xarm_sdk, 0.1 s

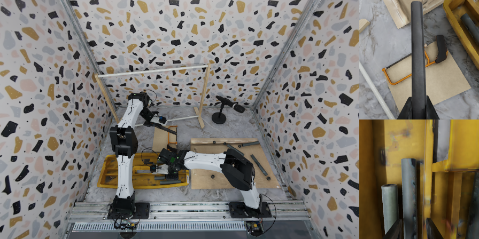R 172 117 39, 1 32 -95, 100 3 2, 29. L 428 171 158, -9 -55 -83, -88 44 -20, 14. Camera -125 66 894, 64 -2 -77, -1 -100 1
right.set_servo_cartesian([172.1, 116.5, 39.4, 178.8, -18.4, 92.4])
right.set_gripper_position(257)
left.set_servo_cartesian([428.0, 170.7, 158.5, -166.8, -31.5, -123.6])
left.set_gripper_position(130)

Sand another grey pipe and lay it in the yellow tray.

right.set_servo_cartesian([167.0, 109.2, 55.1, 180.5, -16.6, 91.4])
right.set_gripper_position(250)
left.set_servo_cartesian([427.9, 170.9, 158.3, -166.8, -31.4, -123.6])
left.set_gripper_position(0)
